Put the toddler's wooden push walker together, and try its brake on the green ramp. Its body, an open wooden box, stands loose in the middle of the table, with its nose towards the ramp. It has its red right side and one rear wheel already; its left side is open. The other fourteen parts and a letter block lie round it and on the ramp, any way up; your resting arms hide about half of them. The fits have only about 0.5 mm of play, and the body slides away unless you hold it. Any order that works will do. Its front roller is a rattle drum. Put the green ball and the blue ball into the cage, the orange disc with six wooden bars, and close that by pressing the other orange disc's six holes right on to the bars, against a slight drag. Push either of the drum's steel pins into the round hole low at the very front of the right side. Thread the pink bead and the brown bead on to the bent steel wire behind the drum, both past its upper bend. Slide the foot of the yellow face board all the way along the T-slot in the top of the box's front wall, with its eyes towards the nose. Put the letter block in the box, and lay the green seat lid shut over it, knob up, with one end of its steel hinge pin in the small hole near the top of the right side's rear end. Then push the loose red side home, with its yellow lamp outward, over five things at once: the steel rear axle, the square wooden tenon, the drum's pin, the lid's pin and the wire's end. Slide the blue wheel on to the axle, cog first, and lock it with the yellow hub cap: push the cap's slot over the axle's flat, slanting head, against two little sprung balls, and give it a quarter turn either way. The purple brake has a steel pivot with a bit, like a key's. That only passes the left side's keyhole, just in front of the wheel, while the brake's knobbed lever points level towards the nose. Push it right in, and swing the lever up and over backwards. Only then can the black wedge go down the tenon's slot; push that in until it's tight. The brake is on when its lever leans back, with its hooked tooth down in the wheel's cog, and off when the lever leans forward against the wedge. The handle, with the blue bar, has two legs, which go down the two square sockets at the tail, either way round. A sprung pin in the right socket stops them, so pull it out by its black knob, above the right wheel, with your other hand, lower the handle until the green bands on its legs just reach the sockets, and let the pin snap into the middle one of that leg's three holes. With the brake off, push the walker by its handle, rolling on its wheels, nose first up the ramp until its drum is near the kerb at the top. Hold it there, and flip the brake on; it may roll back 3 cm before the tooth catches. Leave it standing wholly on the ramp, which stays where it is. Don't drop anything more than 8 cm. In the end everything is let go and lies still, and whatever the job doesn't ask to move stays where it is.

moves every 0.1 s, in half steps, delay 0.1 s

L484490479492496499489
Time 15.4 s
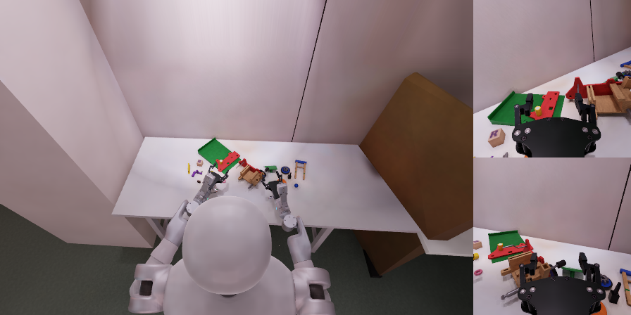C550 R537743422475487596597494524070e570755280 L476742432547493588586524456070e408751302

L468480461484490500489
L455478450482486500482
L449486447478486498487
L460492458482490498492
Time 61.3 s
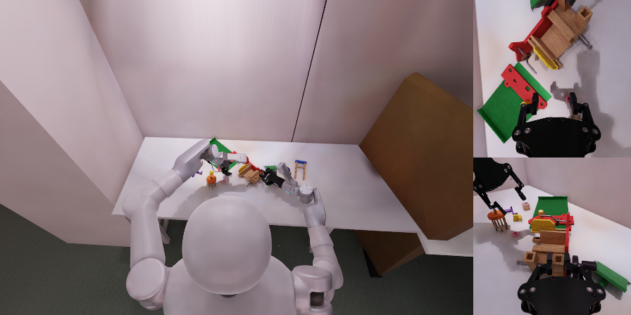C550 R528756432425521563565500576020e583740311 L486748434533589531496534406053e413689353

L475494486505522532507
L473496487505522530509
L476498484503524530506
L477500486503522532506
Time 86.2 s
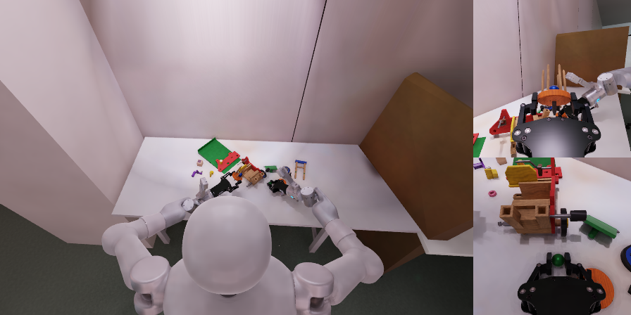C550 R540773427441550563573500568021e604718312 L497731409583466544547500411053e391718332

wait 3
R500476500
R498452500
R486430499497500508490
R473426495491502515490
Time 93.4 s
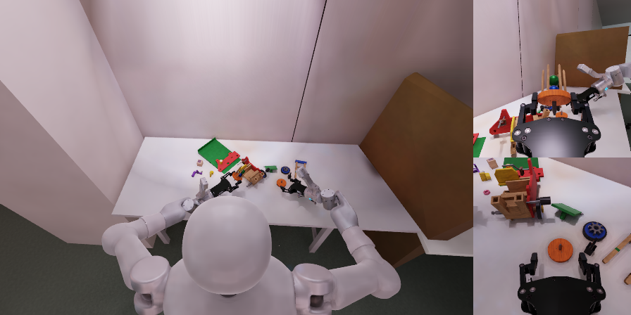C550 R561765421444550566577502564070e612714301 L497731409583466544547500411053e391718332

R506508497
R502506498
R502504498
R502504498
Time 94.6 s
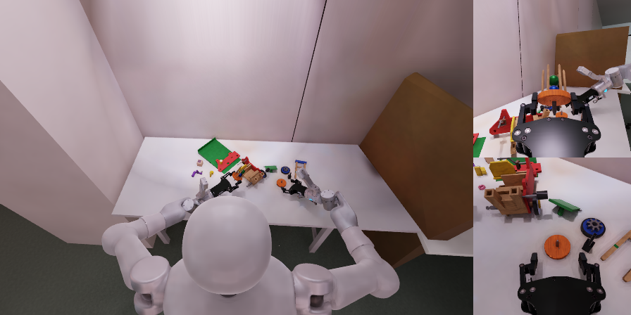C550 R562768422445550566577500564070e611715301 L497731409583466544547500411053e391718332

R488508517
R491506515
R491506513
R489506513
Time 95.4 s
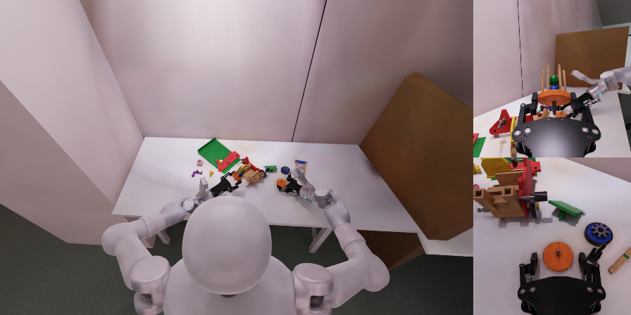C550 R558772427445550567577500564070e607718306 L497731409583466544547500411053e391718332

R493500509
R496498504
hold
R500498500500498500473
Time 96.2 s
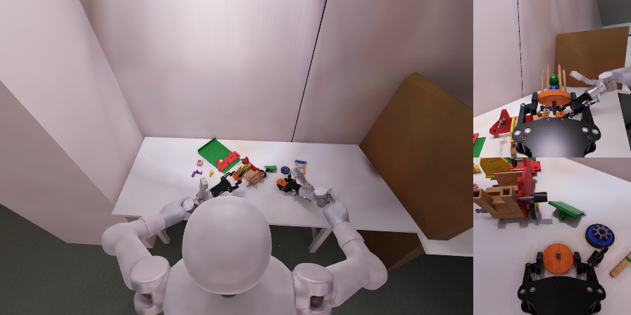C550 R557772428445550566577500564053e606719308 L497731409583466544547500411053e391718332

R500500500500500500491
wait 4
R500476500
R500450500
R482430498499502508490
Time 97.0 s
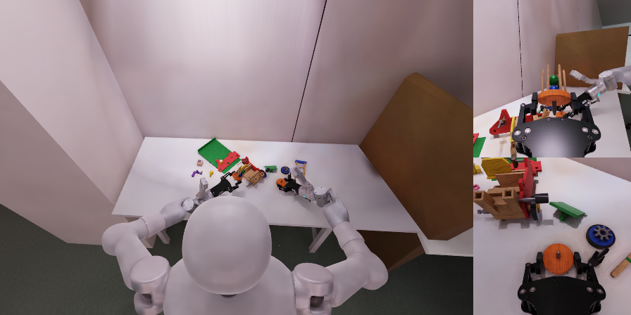C550 R557770427444551566576500564053e607718307 L497731409583466544547500411053e391718332

R465430495493502515490
R443428488490502519490
R434418486488504523490
R426414483488504523490
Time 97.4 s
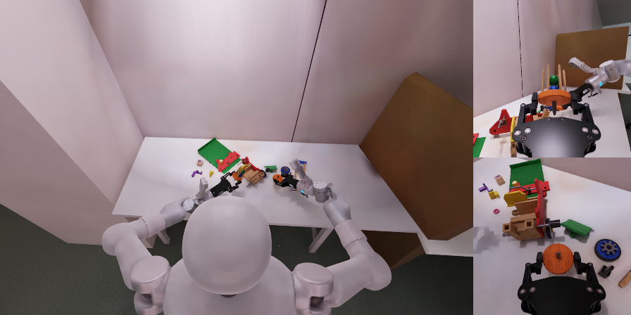C550 R548756425440549564577514562053e608716307 L497731409583466544547500411053e391718332

R428416483488504523490
R424416483488502523490
R424416483488502523490
R422414484488502523490e476528518
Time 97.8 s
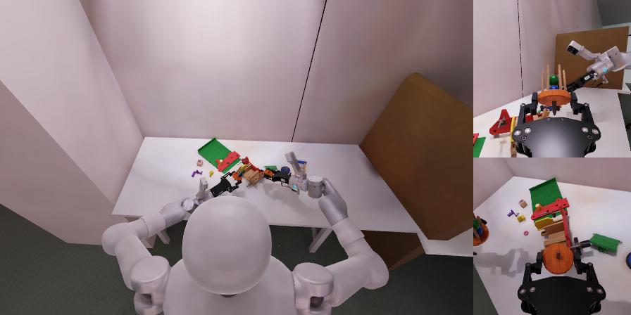C550 R534740422434545561575533557053e607717308 L497731409583466544547500411053e391718332

R424416481488502523490e468532521
R422418482488502525490
R424418481488504525490
R426422481488504523490
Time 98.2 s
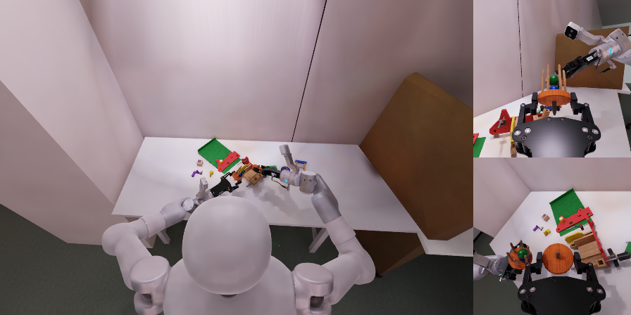C550 R519724418429539559570551551053e601722312 L497731409583466544547500411053e391718332

R428426481488502523490
R453458489493500515490
R477486494
R489504495
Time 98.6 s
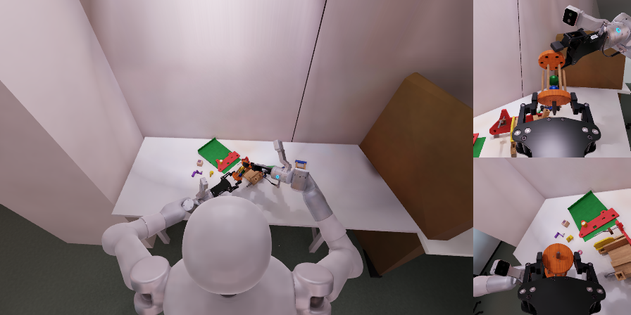C550 R507714415425534557563563546053e595725317 L497731409583466544547500411053e391718332

R487506493
R485508493500500502490
R489506495
R494504497
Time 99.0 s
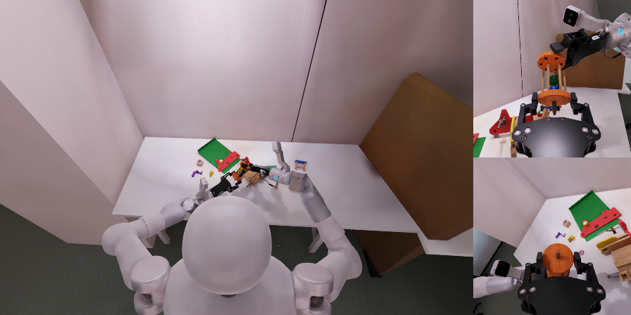C550 R505715414425533558563563546053e595726317 L497731409583466544547500411053e391718332

hold
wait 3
R500506496
R501512492504500498490
R503510494
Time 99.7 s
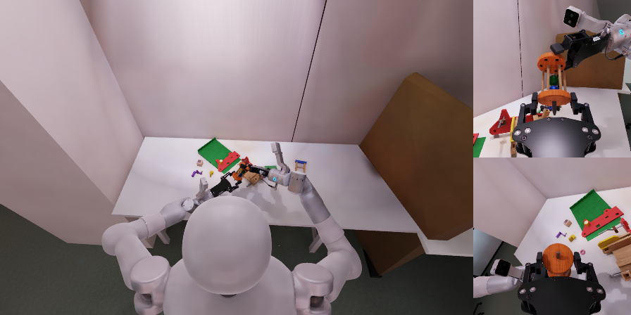C550 R505716413425532558563562547053e595727316 L497731409583466544547500411053e391718332

R502506498
R500504498
R496506498
R496508496
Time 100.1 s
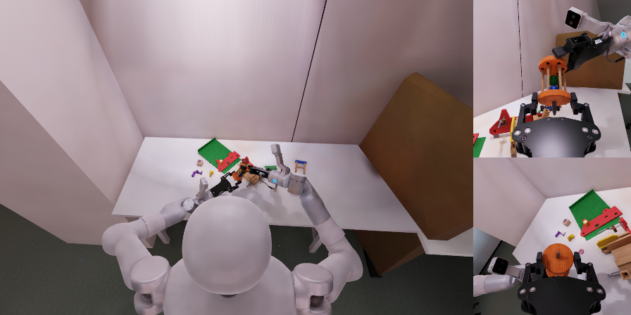C550 R505717413425532558563562547053e595727315 L497731409583466544547500411053e391718332

R493510495
R491510495498500500490
R491512493496500498490
R491512491
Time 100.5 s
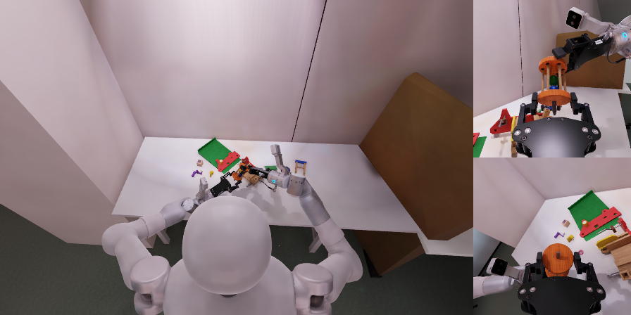C550 R505717413426533559564562546053e595728315 L496731409583466544547499412053e391718332

R489512491498496500490
R489510493 L502498498
R491510493500494502490
R489510491 L504500498
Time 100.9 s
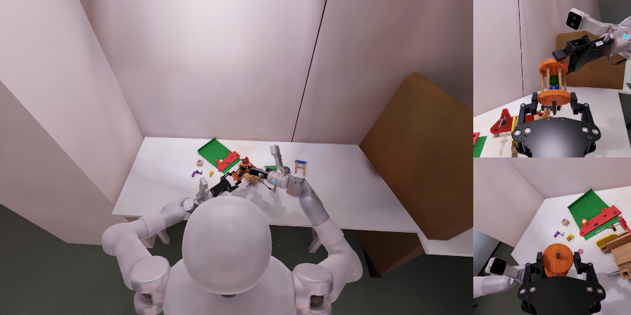C550 R504718413426532559564562546053e595728314 L496731409583466544547499412053e391718332

R489512491 L504500498
R487514489 L504500498
R487516489496498498490 L504498496
R493506493 L502498498
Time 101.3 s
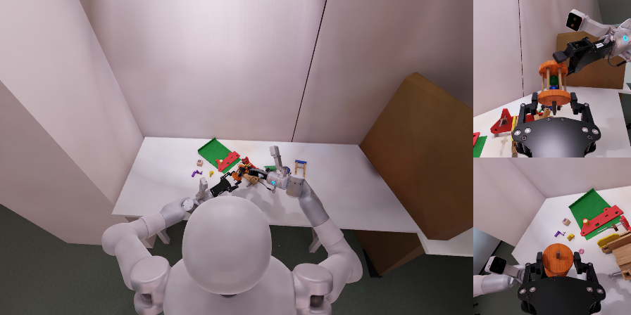C550 R504719413426532559563562547053e595728314 L496731409583466544547499412053e391718332

R497498494 L504498498
R497500494 L502498498
R496500496
R496502496
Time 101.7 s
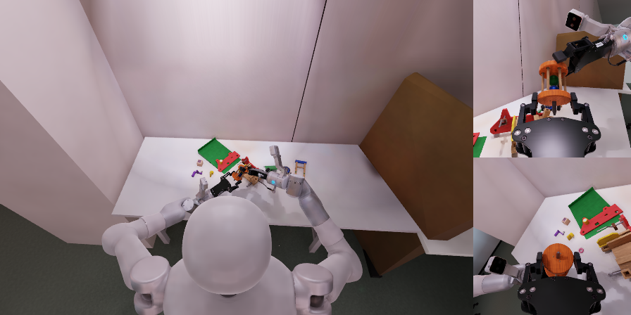C550 R504719413426533558564562546053e595728315 L497731409583466544547499412053e391718332

R496502496
R495502494
R495502494
R496502496
R496502496
R496502496
R496502496
R496502496
R496502496
R496502496
R496502496500498500514
R496502496500500500512
R498502498500500500509
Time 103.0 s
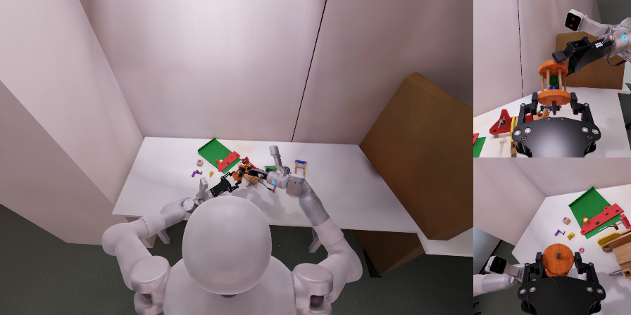C550 R503719412425533557563562547059e595728315 L497730408583465543546500411053e391718332

R504500504 L493504509
R504498504 L493504507
R504498502 L494502505
L496502504
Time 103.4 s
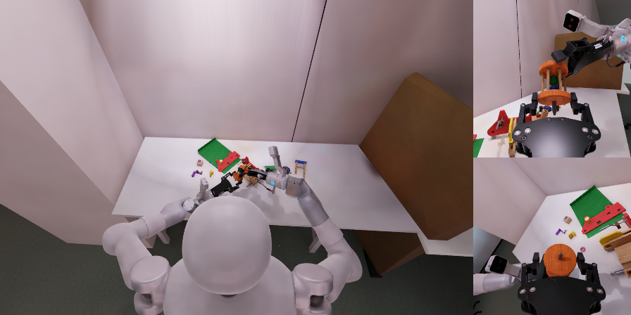C550 R503719412425533557563562547064e595728314 L497730409583465543546500411053e391718332

R513496493
R521492486
R523492484
R513496489
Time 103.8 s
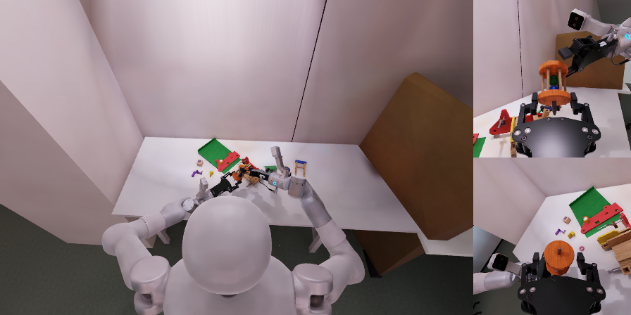C550 R505718410425533558563562547064e597727313 L497731409583465544547500412053e391718332

R511496491
R511496491
R513496491
R511496491
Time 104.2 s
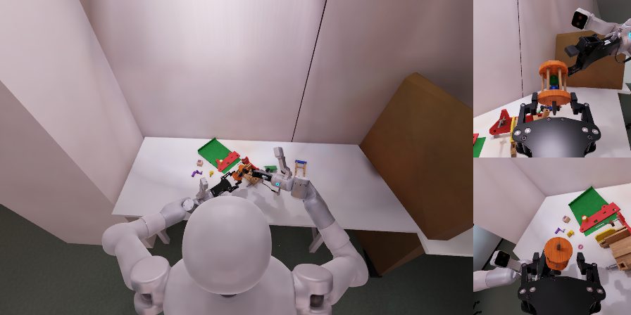C550 R508717409425533558563562547064e599727311 L497731409583466544547500412053e391718332

R511496491
R509496491
R503498494
hold
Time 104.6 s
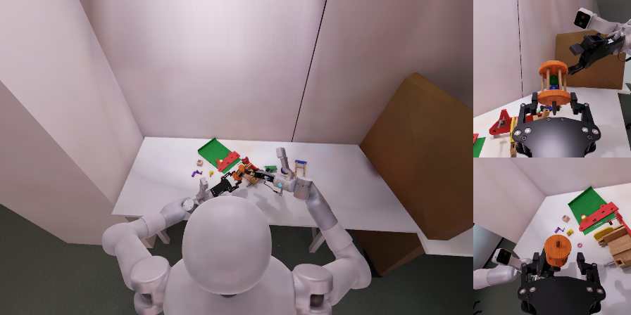C550 R510716407425533558563562547064e600726309 L497731409583465544547500411053e390718332

hold
hold
R511518507508500495491 L472490497497498506490
R520534516517498488491 L443480496493496511490
R517534512511500491494 L446478499497496508490
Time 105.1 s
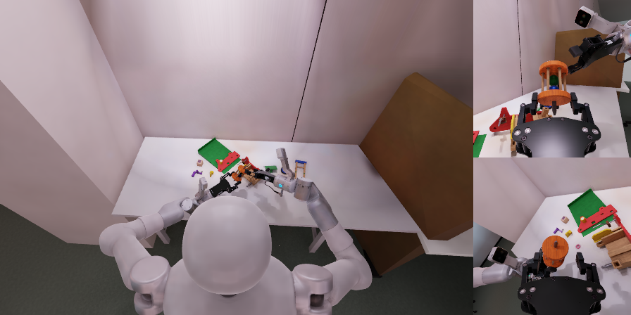C550 R512719409426532559565556551056e601726308 L492729408584470545547499412053e387715329

R517536512511500491491 L448480499495496511490
R522542518517500488492 L440482498491496513490
R528552521519500486494 L424476503491494515490
R517534512511500491500 L450482501495496511490
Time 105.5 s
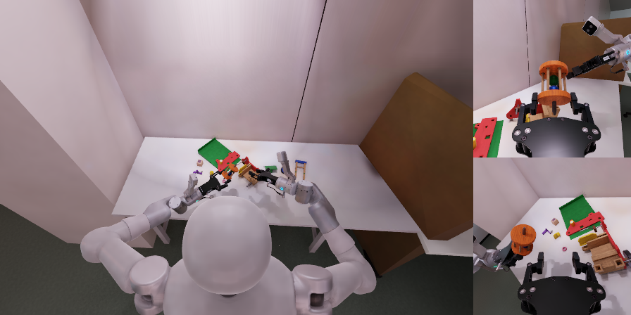C550 R515725412428530563569546556048e603726305 L482727408585479549549498413053e378708323

R519540514511500491492 L451486509493494513490
R526548522519500488492 L441494516488494519490
R530558523517500486495 L432492521488492519490
R530556523519500484493 L447502529488492519490
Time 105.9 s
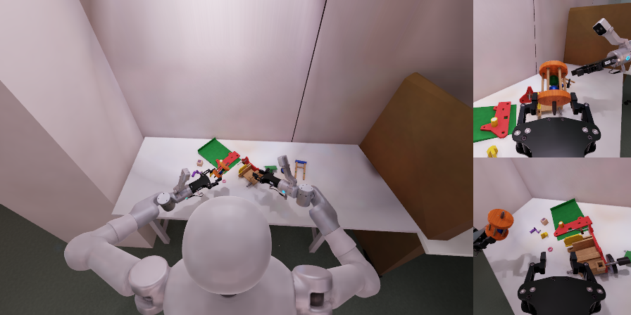C550 R520733415430528566572533561040e604726303 L471726411585493553553497415053e372701317

R533560525523500484494 L460516538486492523490
R528554519519500486500 L468516539488494519490
R526552518517500486500 L482524546490494517490
R526548522519498486500 L499538552490494519490
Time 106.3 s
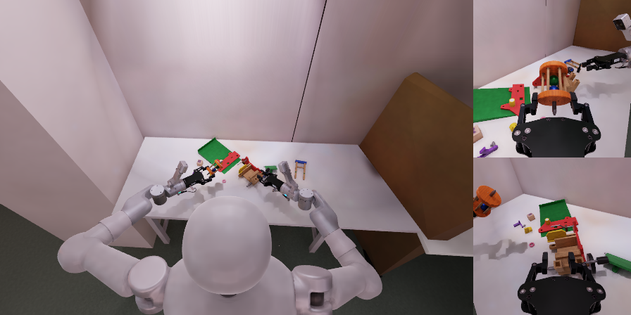C550 R526743420433525570574515565034e604726302 L464730418582511557557496418053e371698316

R526552522519498486500 L509542551488494519490e524514538
R520542516515500490500 L515544551490494517490e528518539
R513532513511500493500 L523546550491494515490
R511530511511500491500 L527552546489496515490
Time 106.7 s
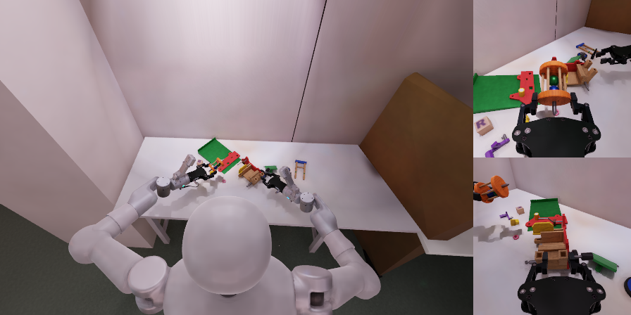C550 R531751424435521573575500566034e603727302 L465740428577527559561498421053e376700323

R507520507508500495500 L519530530495498509490
R500508502 L521528530497498506490
L526542540493496511490
L536548543491496513490
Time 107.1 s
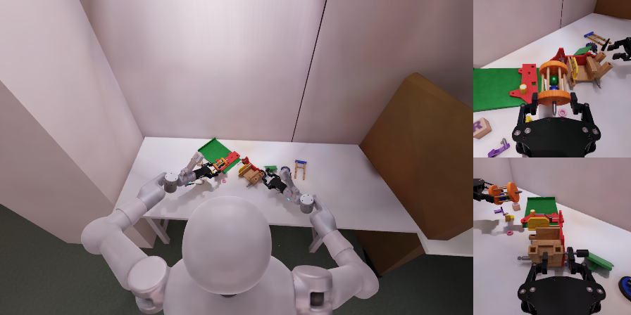C550 R533754426436520574575495566034e602728302 L469748435573535559563498422053e382701331

L527528528497498506490
L527530528497498506490
L530542537495498509490
L542548538493498511490
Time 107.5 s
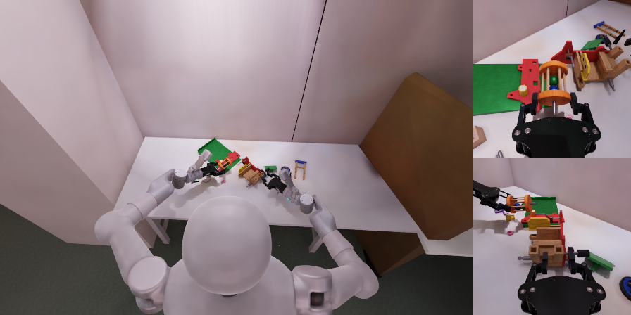C550 R532754425436520574575495566034e602728302 L475755442569542558565499424053e390703338

L529532525495498507490
L526528520496498504490
L524530520497498506490
L528532515497500506490
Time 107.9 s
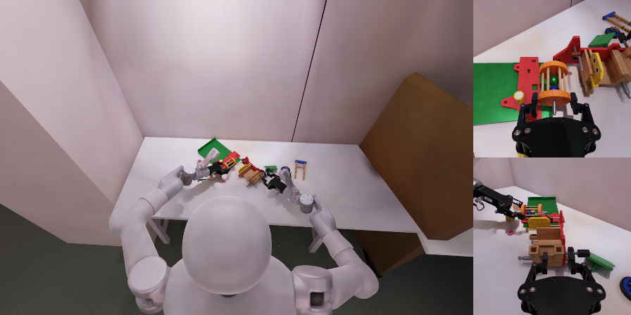C550 R532754425436520574575495566034e602728302 L481762448566548558566500425053e399705344

L521526514
L515522511498498502490
L511514505
L508512499
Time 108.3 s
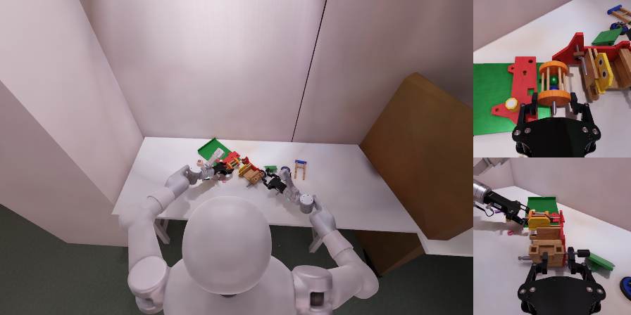C550 R532754425436520574575495566034e602728302 L485766451565550557566500425053e406707347

L508512497
L512514495
L512512495
L510512495
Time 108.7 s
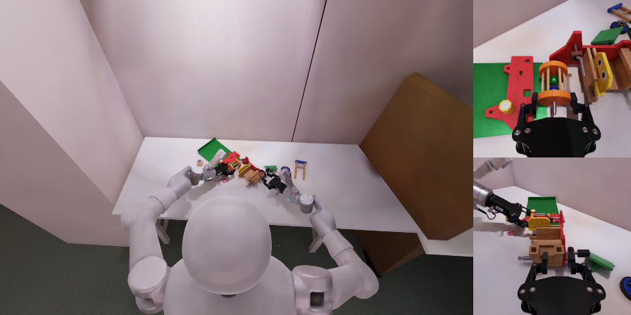C550 R532754425436520574575495566034e602728302 L487768450565550557566500425053e407708347

L510512495
L506508497
L502506500
hold
